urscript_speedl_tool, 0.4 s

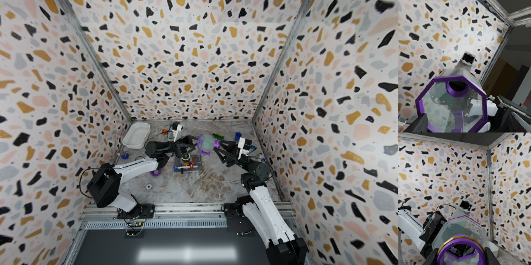R 87 473 318, -85 -39 36, 36 6 93, 45. L -9 485 332, 90 -40 -16, -36 -50 -79, 83. Camera 898, 1 77 64, 100 -1 0

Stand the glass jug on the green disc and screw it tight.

speedl(in_tool([0.000, 0.001, 0.000, -0.01, 0.01, 0.01]), a=5) # right
rq_move(255) # right
speedl(in_tool([-0.001, 0.000, 0.025, -0.01, 0.00, 0.00]), a=5) # left
rq_move(27) # left
